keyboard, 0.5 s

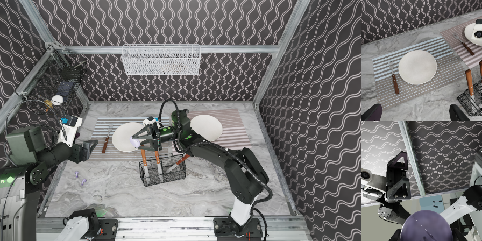R -165 585 362, -95 -1 -30, 4 98 -17, 49. L -331 536 342, 26 55 80, 94 6 -34, 72. Camera 888, 0 78 62, 100 0 0

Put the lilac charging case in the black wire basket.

R> x4 L> d57 f18 s29 i5 e8 l9 x1
